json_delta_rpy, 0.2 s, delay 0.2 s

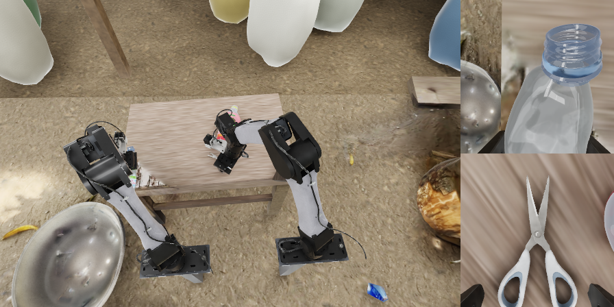R 357 25 519, 13 21 -97, 84 -55 0, 92. L 370 419 515, 24 1 -97, 7 -100 0, 64. Camera -135 32 1394, 52 -2 -86, -8 -100 -2

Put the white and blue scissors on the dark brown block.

{"right": {"position": {"x": 0.5, "y": 0.5, "z": 0.2}}, "left": {"grip": 0.64}}
